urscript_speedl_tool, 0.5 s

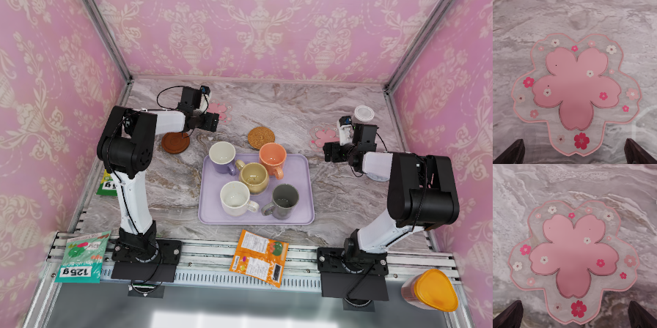R 323 793 518, -8 73 67, 99 -1 13, 85. L -155 796 653, 20 75 63, 95 1 -31, 83. Camera 841, 0 87 49, 100 0 0

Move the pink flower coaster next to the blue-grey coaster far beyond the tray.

speedl(in_tool([-0.001, 0.002, 0.000, -0.01, 0.00, 0.00]), a=5) # right
rq_move(26) # right
speedl(in_tool([0.002, -0.001, 0.001, 0.00, -0.01, 0.00]), a=5) # left
rq_move(33) # left
